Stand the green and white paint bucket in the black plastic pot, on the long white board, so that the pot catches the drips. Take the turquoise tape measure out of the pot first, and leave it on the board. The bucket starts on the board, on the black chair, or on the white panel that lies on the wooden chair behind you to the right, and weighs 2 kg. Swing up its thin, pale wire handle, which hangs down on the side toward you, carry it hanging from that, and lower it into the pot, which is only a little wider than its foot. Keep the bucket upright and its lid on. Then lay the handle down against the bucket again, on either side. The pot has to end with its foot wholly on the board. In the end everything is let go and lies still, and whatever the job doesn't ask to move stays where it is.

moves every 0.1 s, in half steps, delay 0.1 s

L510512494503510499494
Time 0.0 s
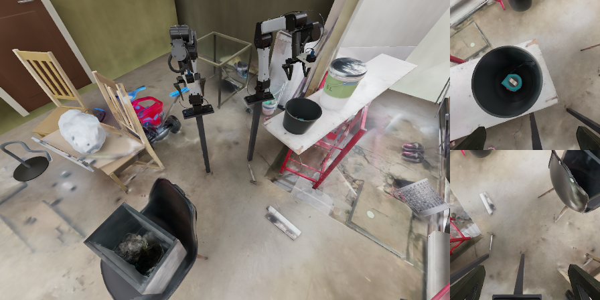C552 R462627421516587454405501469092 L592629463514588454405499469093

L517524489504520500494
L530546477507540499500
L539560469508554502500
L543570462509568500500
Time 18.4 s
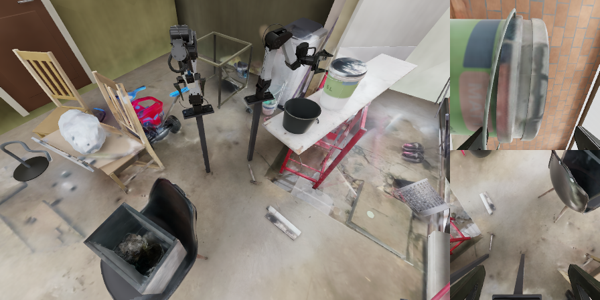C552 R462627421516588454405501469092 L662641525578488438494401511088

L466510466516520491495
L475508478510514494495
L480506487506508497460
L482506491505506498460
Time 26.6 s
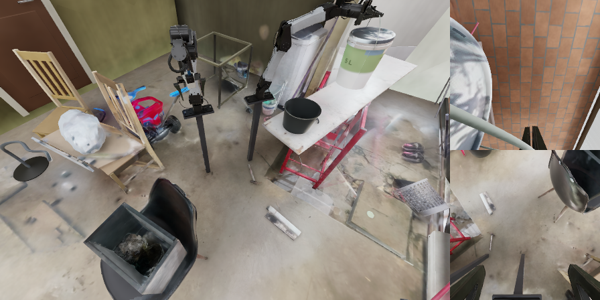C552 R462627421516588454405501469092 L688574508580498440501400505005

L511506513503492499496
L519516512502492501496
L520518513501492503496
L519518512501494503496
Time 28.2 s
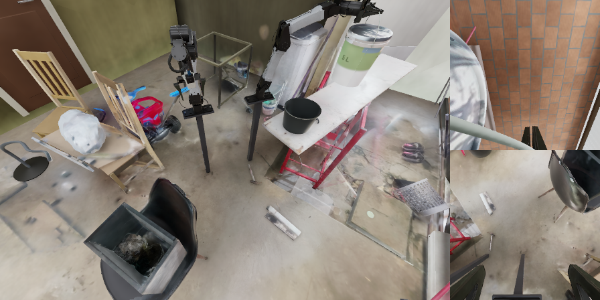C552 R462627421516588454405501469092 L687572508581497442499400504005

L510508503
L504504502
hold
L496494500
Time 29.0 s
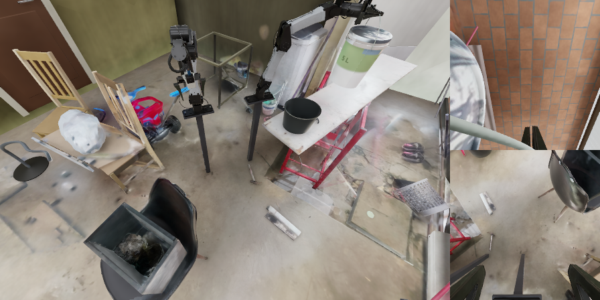C552 R462627421516588454405501469092 L689574508581498442500400504005

L496494498
L496494498
L496494500
L496496500
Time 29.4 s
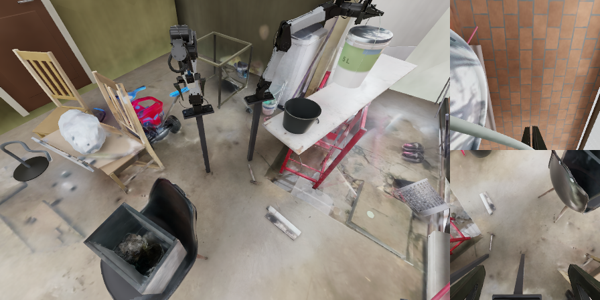C552 R462627421516588454405501469092 L689574508581498442500400504005

L496496500
L496496500
L496496500
L496496500
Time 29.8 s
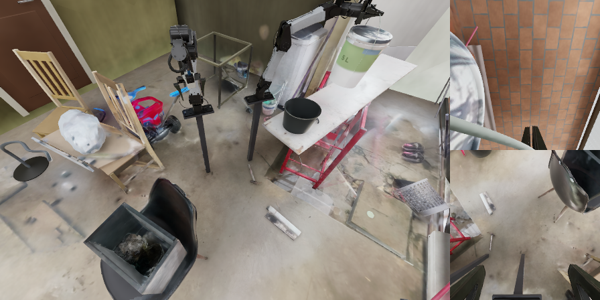C552 R462627421516588454405501469092 L689574508581498442500400504005

L496496500
L496496500
L496496498
L496496498
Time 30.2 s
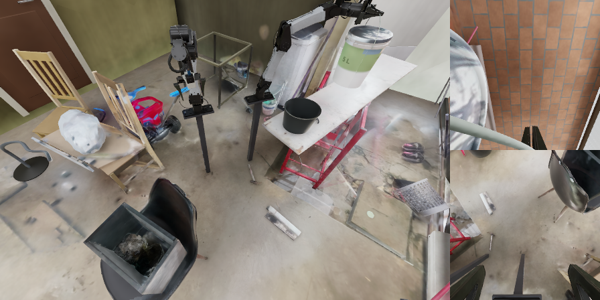C552 R462627421516588454405501469092 L689574508581498442500400504005

L497496501
L497496501
L497496501
L497496501
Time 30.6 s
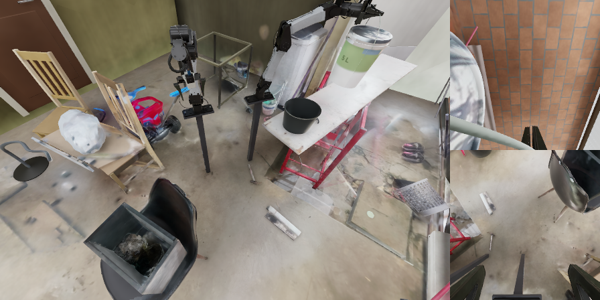C552 R462627421516588454405501469092 L689574508581498442500400504005

L497496501
L496496498
L496496498
L497496501
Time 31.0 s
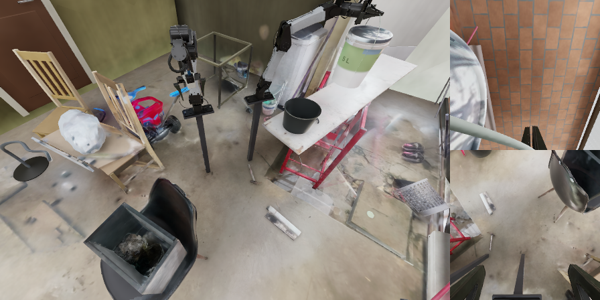C552 R462627421516588454405501469092 L689574508581498442500400504005

L497496501
L497496501
L498496499
L498496499
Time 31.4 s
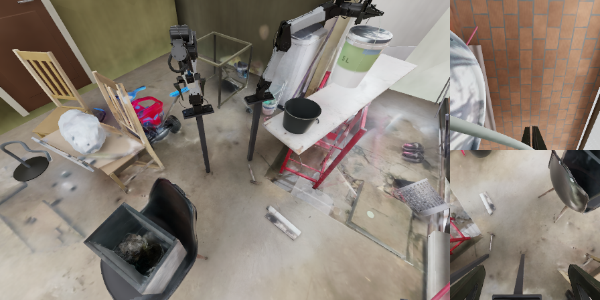C552 R462627421516588454405501469092 L689574508581498442500400504005

L498496499
L497496501
hold
hold
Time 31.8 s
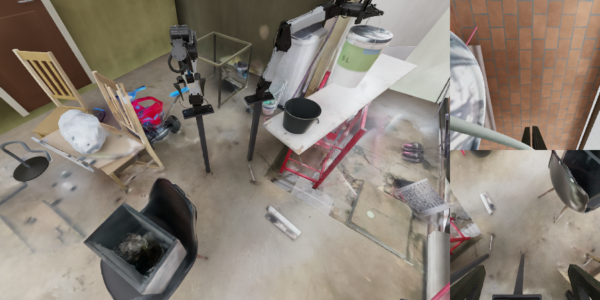C552 R462627421516588454405501469092 L689573508581498442500400504005

hold
hold
hold
hold
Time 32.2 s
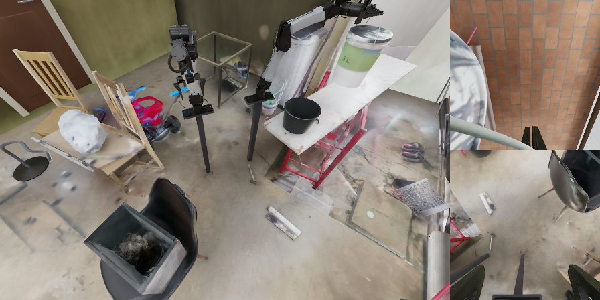C552 R462627421516588454405501469092 L689573508581498442500400504005

hold
hold
hold
hold
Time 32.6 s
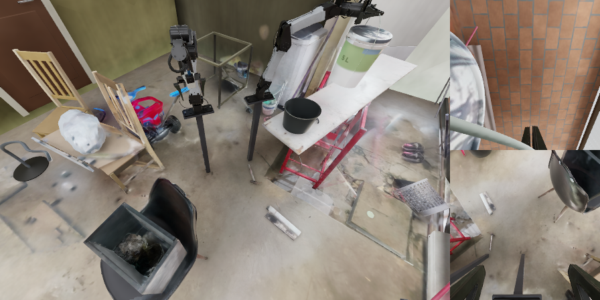C552 R462627421516588454405501469092 L689573508581498442500400504005

hold
hold
hold
hold
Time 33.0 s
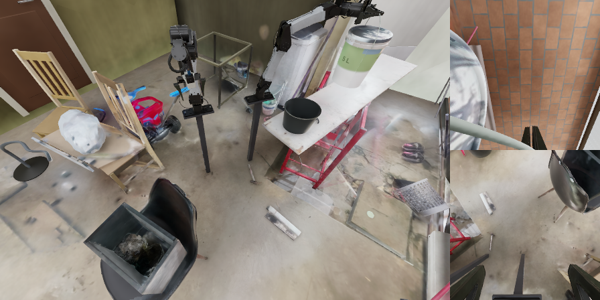C552 R462627421516588454405501469092 L689573508581498442500400504005

hold
hold
hold
hold
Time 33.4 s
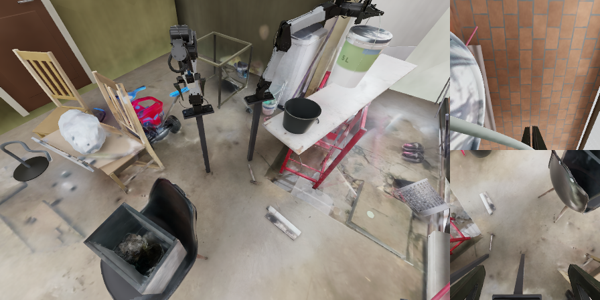C552 R462627421516588454405501469092 L689573508581498442500400504005

hold
hold
hold
hold
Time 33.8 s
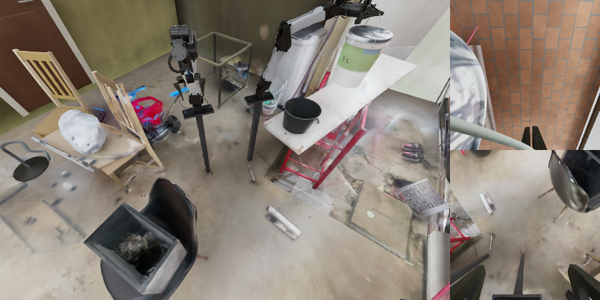C552 R462627421516588454405501469092 L689573508581498442500400504005

hold
hold
hold
hold
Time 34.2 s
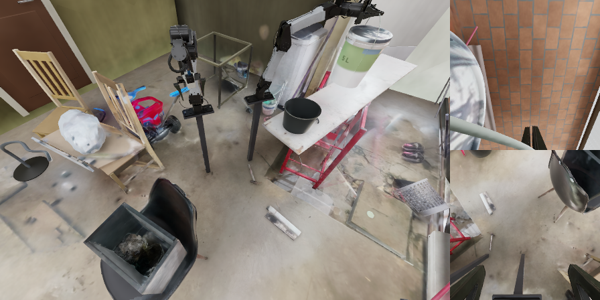C552 R462627421516588454405501469092 L689573508581498442500400504005

hold
hold
hold
hold
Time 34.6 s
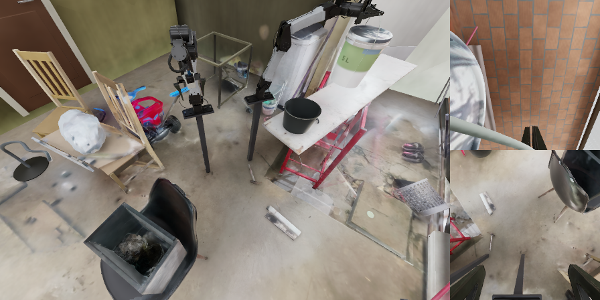C552 R462627421516588454405501469092 L689573508581498442500400504005

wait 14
L490500493
L482500486
L468500479
L455506469
L442518456
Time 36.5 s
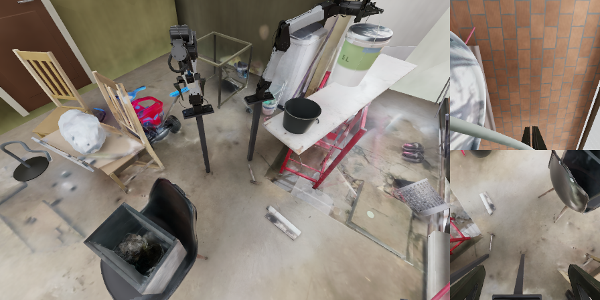C552 R462627421516588454405501469092 L685570507581496442497400503005

L440532446496502507496
L436544437496502512496
L436552432495500513496
L430558427496498516496
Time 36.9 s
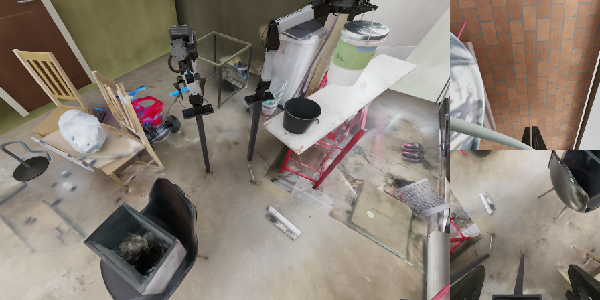C552 R462627421516588454405501469092 L671566499580492440491400503005

L426560422496496516496
L427560423497494514496
L435564425499490515496
L449572426500486518496
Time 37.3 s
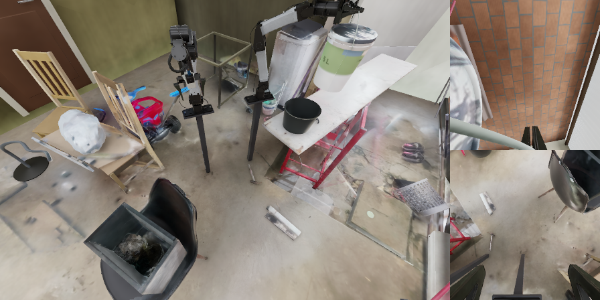C552 R462627421516588454405501469092 L648563484575488435490401506005

L460580422503482520496
L478586423508480520496
L489588422510478519496
L504588428513476518496
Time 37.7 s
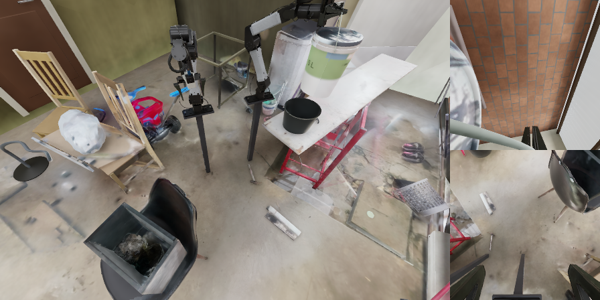C552 R462627421516588454405501469092 L622561470571483431489401512005

L509588428517476516496
L517588430519476515496
L520586427519478515496
L527586428520480513496
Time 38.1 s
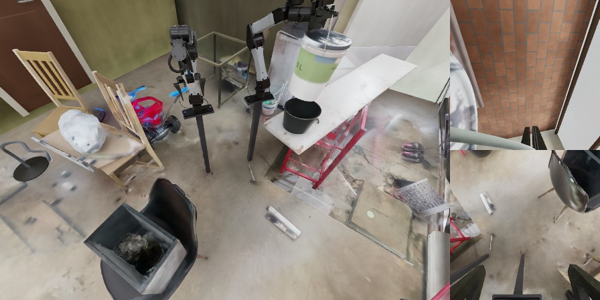C552 R462627421516588454405501469092 L612561464572483433489402513005

L528586425520484513496
L535588426520488513496
L537590425522494514496
L539590421522498514496
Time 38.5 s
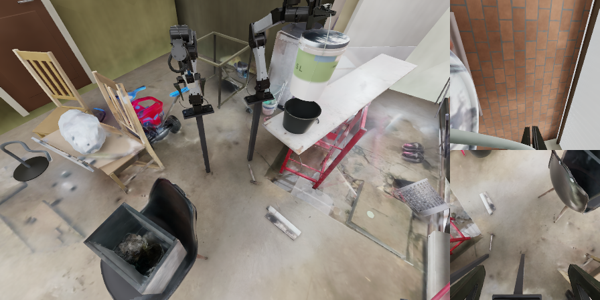C552 R462627421516588454405501469092 L610560465577482439487402513005

L535590417522502514496
L532590413522504514496
L531590412522506514496
L530586414519506515496
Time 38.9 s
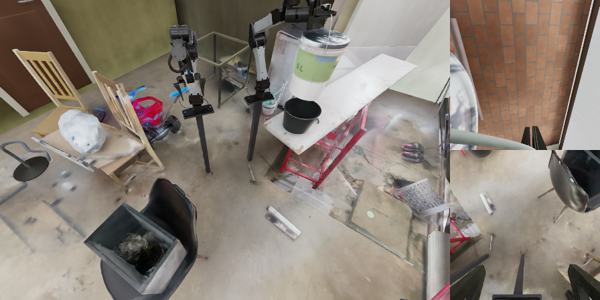C552 R462627421516588454405501469092 L611562465579483442487402512005

L527574424519506512496
L519556438513506509496
L511530463508504506496
L502504488
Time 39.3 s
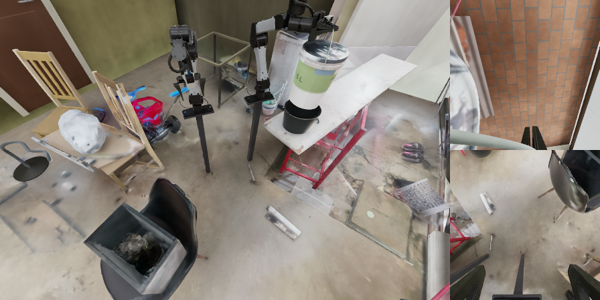C552 R462627421516588454405501469092 L614572455579493439494400504005

L498488508
L499482515498498495496
L498484517500496496496
L499484515500496496496
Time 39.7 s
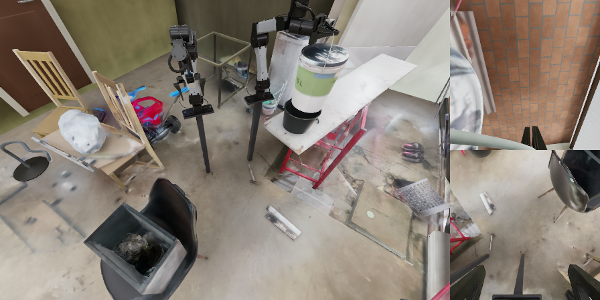C552 R462627421516588454405501469092 L615574453578494437496400504005

L499484515
L499484515
L499484515
L499484515
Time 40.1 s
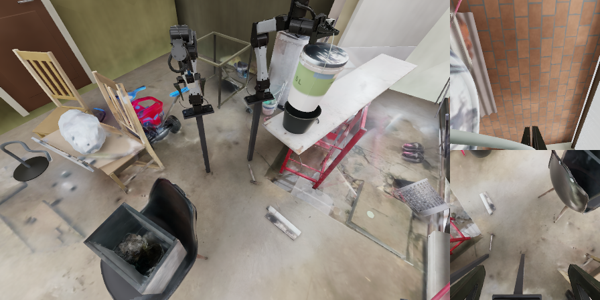C552 R462627421516588454405501469092 L615574453578494437495400503005

L497484514
L497484514
L496484512
L496484512
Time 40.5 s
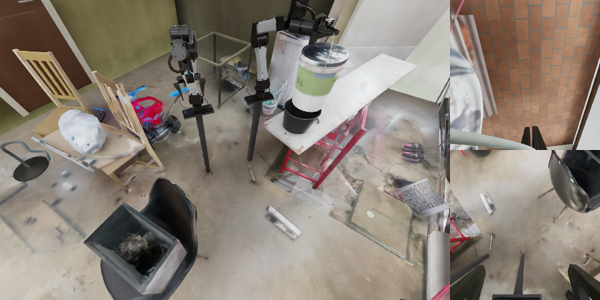C552 R462627421516588454405501469092 L615574454578494438494400502005

L495488509
L495492504
L498496499
L500502496
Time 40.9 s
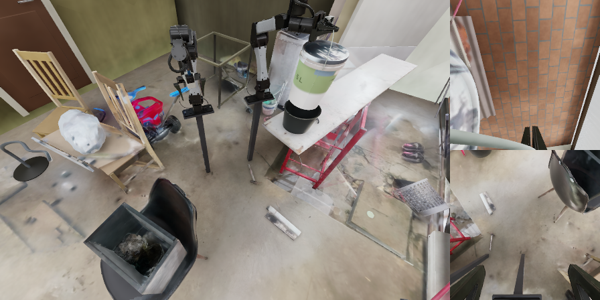C552 R462627421516588454405501469092 L614572456579492439493400504005

L502506492
L500508491
L500508491
L502508492
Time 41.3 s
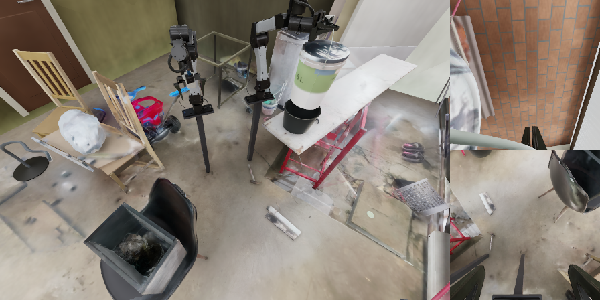C552 R462627421516588454405501469092 L614571456579492439493400504005

L502508492
L500508491
L500508491
L502508492
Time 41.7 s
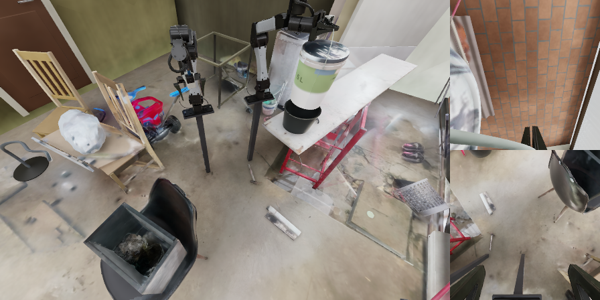C552 R462627421516588454405501469092 L614571456579492439493400504005

L502508492
L504508493
L503508495
L503508495
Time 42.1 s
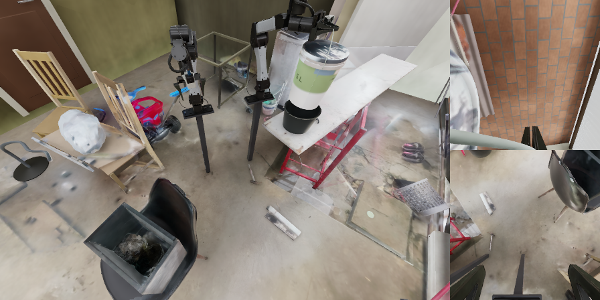C552 R462627421516588454405501469092 L614571456578492438493400504005

L505508496
L505508496
L503508495
L503508495
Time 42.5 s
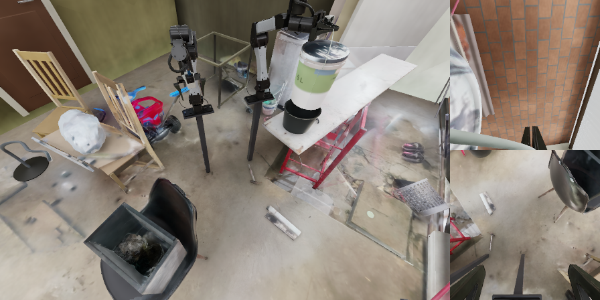C552 R462627421516588454405501469092 L614571456578492438493400505005

L505508496
L505508496
L503508495
L503508495
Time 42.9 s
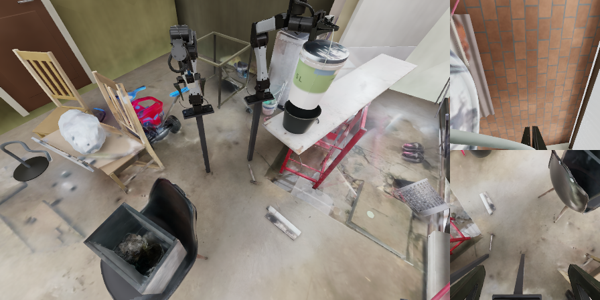C552 R462627421516588454405501469092 L614571456578492438493400504005

L503506495
L502506496
hold
hold
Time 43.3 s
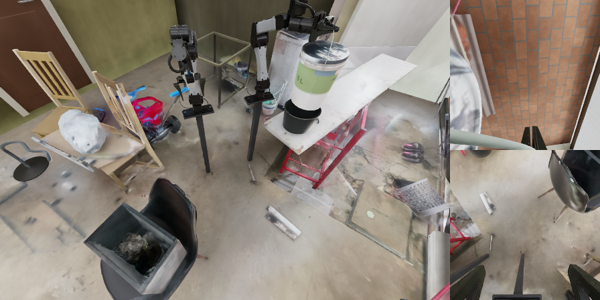C552 R462627421516588454405501469092 L614572455578493438493400504005

hold
hold
hold
hold
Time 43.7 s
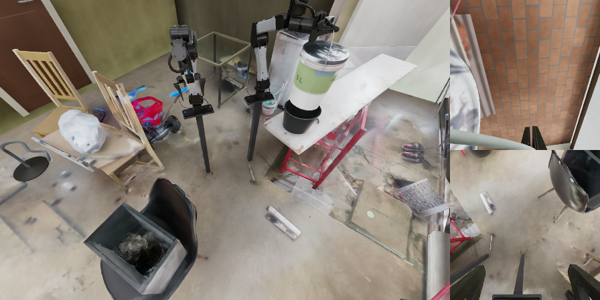C552 R462627421516588454405501469092 L614572455578493438493400504005

hold
hold
hold
hold
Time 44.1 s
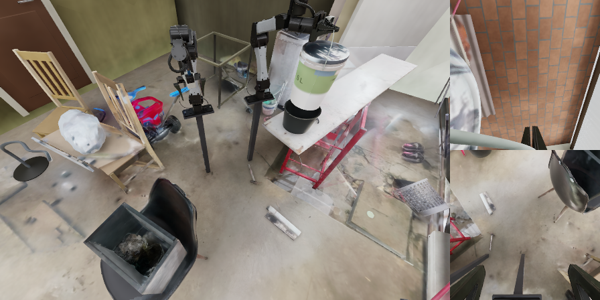C552 R462627421516588454405501469092 L614572455578492438493400504005

hold
hold
hold
hold
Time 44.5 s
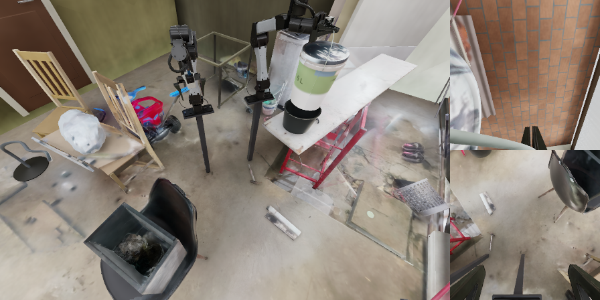C552 R462627421516588454405501469092 L615572455579493439494400503005

hold
hold
hold
hold
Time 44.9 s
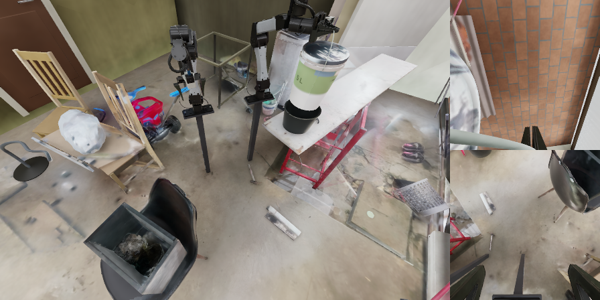C552 R462627421516588454405501469092 L615572455579493439494400503005

hold
hold
hold
hold
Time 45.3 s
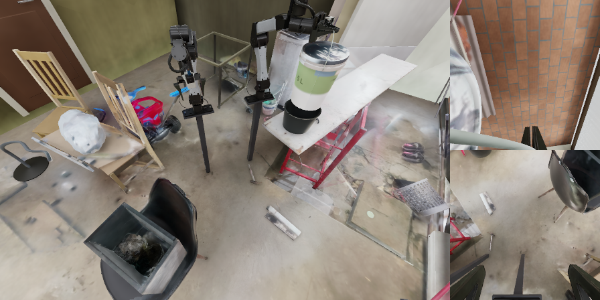C552 R462627421516588454405501469092 L615572455579493439494400503005

hold
hold
hold
hold
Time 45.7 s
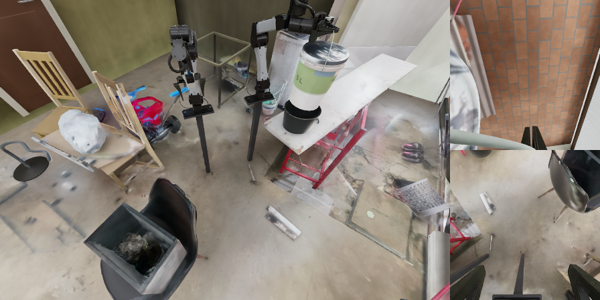C552 R462627421516588454405501469092 L615572455579493439494400503005

hold
hold
hold
hold
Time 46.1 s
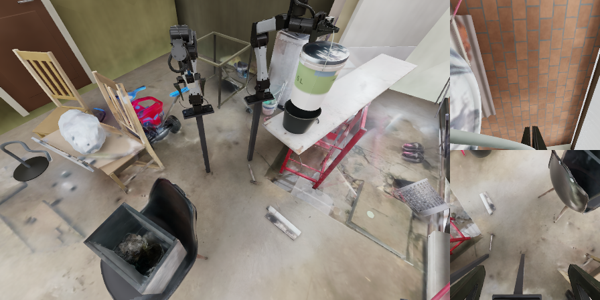C552 R462627421516588454405501469092 L615572455579493439494400503005

hold
hold
hold
hold
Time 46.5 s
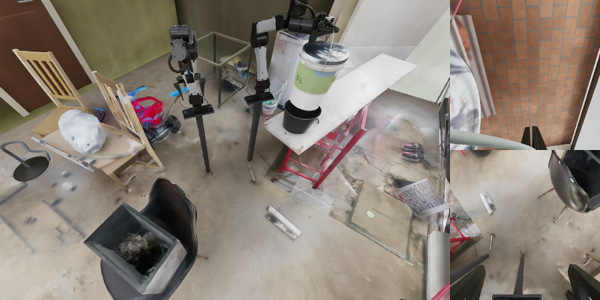C552 R462627421516588454405501469092 L615572455579493439494400503005

hold
hold
hold
hold
hold
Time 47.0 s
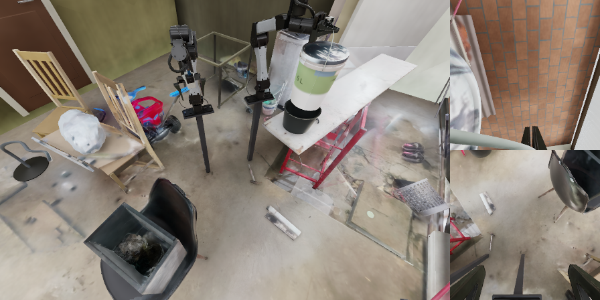C552 R462627421516588454405501469092 L615572455579493439494400503005

hold
hold
hold
hold
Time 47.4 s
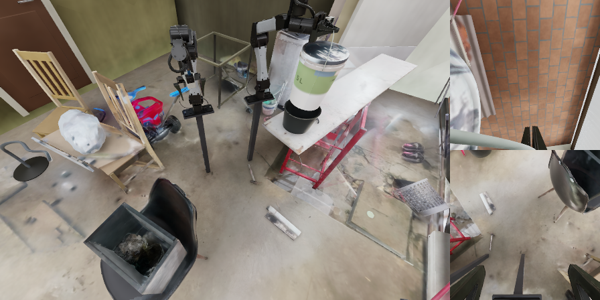C552 R462627421516588454405501469092 L615572455579493439494400503005

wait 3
L501504503
L500510504
L500526504
L501538503
L503554499
L502564496
